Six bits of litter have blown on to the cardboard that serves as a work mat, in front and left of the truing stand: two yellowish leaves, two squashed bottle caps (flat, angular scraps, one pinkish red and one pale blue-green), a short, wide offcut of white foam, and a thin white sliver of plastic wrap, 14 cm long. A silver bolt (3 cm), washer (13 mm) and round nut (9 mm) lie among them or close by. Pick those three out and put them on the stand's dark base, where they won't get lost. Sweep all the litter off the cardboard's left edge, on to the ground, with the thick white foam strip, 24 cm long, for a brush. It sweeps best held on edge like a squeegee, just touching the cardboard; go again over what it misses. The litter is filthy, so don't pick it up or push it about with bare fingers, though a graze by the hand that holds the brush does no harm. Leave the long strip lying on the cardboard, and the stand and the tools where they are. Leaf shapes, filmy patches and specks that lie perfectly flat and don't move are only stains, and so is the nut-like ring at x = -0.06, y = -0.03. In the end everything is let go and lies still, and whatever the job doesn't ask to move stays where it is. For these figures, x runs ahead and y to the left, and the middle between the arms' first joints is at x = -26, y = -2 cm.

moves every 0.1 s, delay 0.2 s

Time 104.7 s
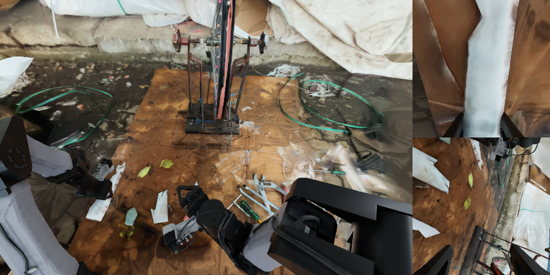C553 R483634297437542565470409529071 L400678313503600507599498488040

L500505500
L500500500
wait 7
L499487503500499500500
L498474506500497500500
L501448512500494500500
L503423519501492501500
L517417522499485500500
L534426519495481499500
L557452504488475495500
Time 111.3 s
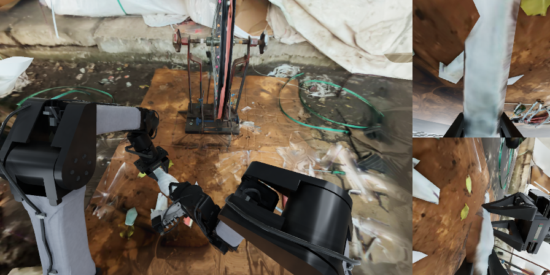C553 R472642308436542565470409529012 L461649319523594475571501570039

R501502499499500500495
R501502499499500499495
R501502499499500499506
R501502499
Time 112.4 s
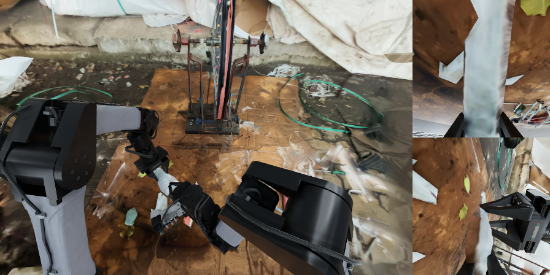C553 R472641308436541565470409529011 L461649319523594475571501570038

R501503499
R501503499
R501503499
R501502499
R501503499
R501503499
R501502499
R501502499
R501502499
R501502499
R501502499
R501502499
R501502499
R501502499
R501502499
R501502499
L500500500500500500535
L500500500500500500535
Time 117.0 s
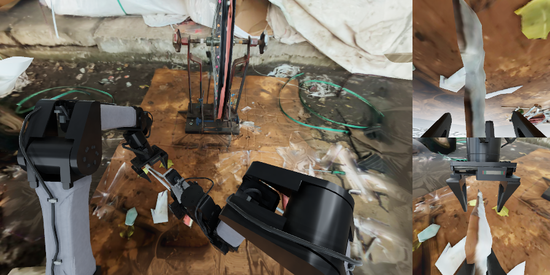C553 R472641308436542564570500571010 L456655324527592472571501571072

hold
L500500499500500500495
L500500499500500500495
L500500499500500500491
L500500499499500501491
L500500499500500500491
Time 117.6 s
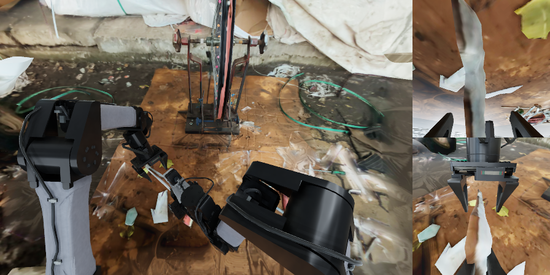C553 R472641308436542564571500571010 L456655324528592472571501571067

L500500499500500500491
L500500499500500500491
L500500500500500500491
L500500501500500500491
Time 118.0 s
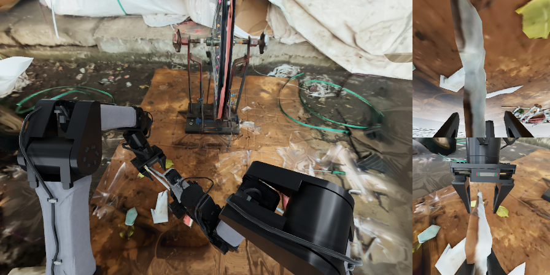C553 R472641308436542564571500571010 L456655324528592471571501571053

L500500500500500500491
L500500500500500500491
L500500501500500500491
L500500501500500500491
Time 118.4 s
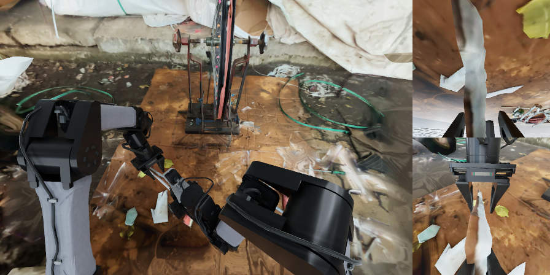C553 R472641308436542564571500571010 L456655324528592471571501571039

L500500500500500500491
L500500501500500500491
L500500501500500500491
L500500501500500500491
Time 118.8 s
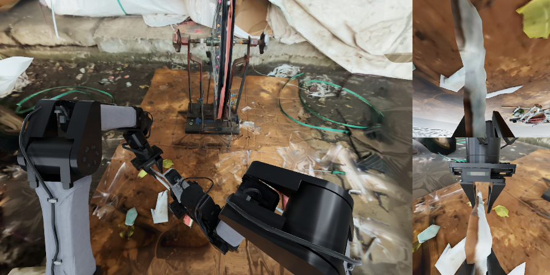C553 R472641308436542564571500571010 L456655324528592471571501571025

L500500500500500500491
L500500501500500500493
L500500501500500500494
R499501498 L500500501500500500495
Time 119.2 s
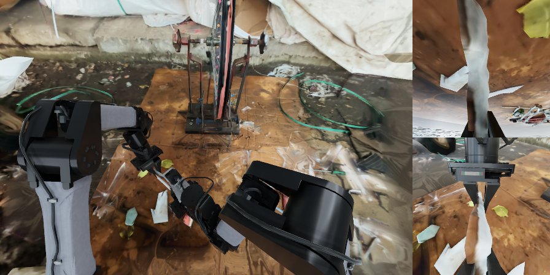C553 R472641309436542564571500571010 L456655324528592471571501571012

R499501498 L500500501500500500495
R499501498 L500500501500499501495
R499501498 L500500501500499501495
L500500501500499501506
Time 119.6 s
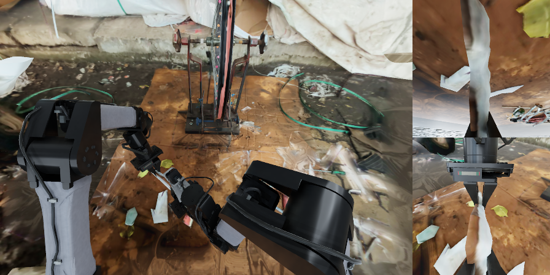C553 R472641309436542565571500570010 L456655324528592471571501570008

hold
hold
hold
hold
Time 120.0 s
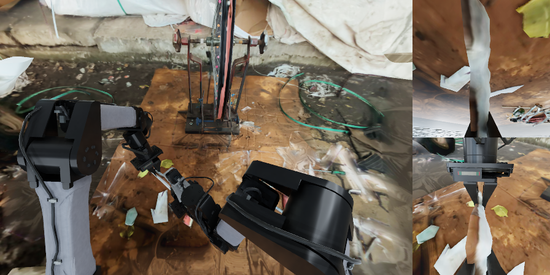C553 R472641309436542565571500570010 L456655324528592471571501570008

R500500500500500499540
R500500500500500499540
R500500500499500500538
R500500499499500501517
R500500499499500501508
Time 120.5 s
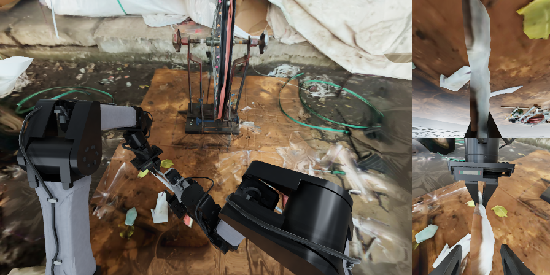C553 R472641309436542565571498571053 L456655324528592471570502572008

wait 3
R511494491
R521488483
R546478475496504499500
R562461474496508500500
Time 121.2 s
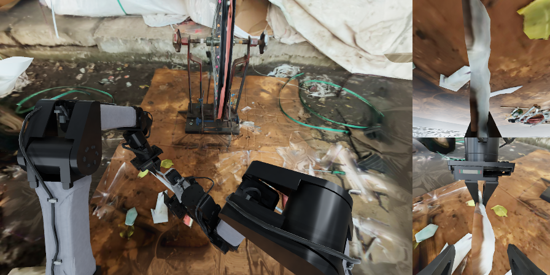C553 R474642308437543564571498571065 L456655324528592471569502572008

R575456485493514499500 L509501496503506501500
R585467497489519496500 L519501492505510501500
R595485503484522491500 L537503485509518503500
R600501498479521486500 L551501482514524504500
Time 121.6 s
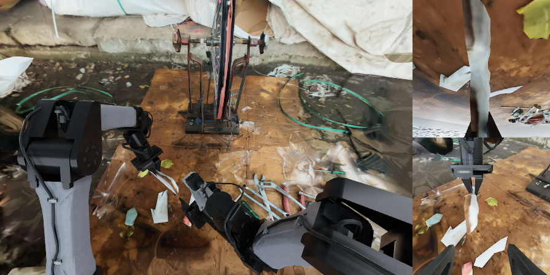C553 R491629301440544567575501567065 L456655323527592471571502571008

R600511491475520484500 L558496486519527504500
R599515485472518484500 L560492494523528503500
R584516482473514486500 L558493497524527502500
R569508483477510488500 L556495496524527502500
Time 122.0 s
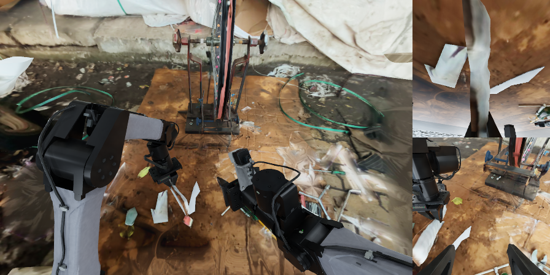C553 R521618307462552576590504543065 L473659312514594468587504550008

R548506483481505491500 L555498494523527502500
R537504484485502493500 L556498495523527501500
R524501486489500496500 L547503500521522500500
R517498489493500497500 L537508504519518499500
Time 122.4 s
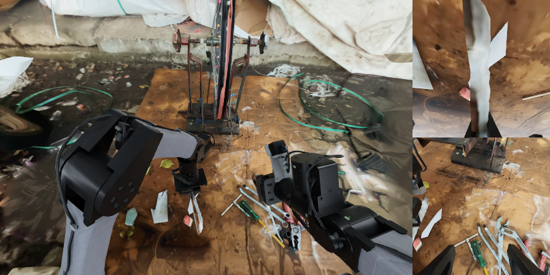C553 R544619307481569569597501526065 L491660305502598480598502520008

R508495492496498498500 L524519508514510499500
R503495494 L514529509510505499500
R501494496 L507534508507502499500
R501494497 L505533507506501498500
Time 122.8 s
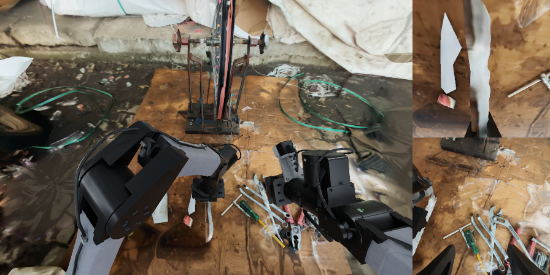C553 R549620305484575564597500524065 L503663303499600493600501500008

R501493497 L505524508506500497500
R501493498 L505519507506500497500
R502493499 L505515506505500498500
R501496499 L503513505504500498500
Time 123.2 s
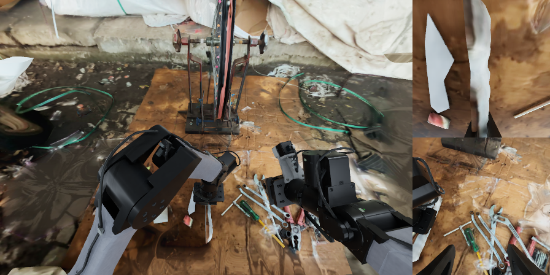C553 R549620304484576563597500526065 L503672303498600495600502500008

L503510504504500498500
L503506504504500498500
L503505504504500498500
L503505503504500499500
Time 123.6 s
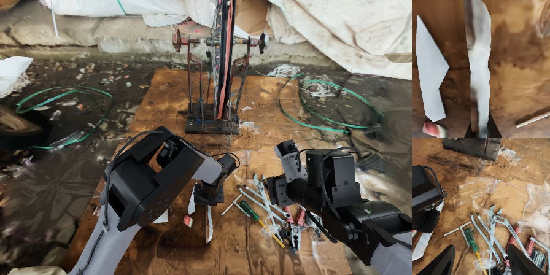C553 R550618304483576563597500526065 L503675304498600495600502500008

L502505503504500499500
L502505503503500499500
L501504502
L501503501
